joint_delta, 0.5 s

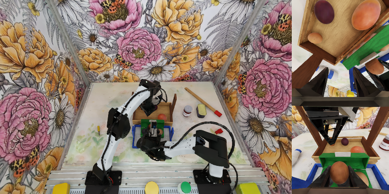R joints 73 109 55 9 67 47, 264 29 99, 96 0 -29, -2 -100 -7, 41. L joints -35 131 133 -93 -4 20, 358 67 136, 1 8 -100, -82 -57 -6, 58. Camera -126 71 889, 63 -1 -78, -1 -100 0

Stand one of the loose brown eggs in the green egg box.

R498515498494518516497 L492527509584405867499
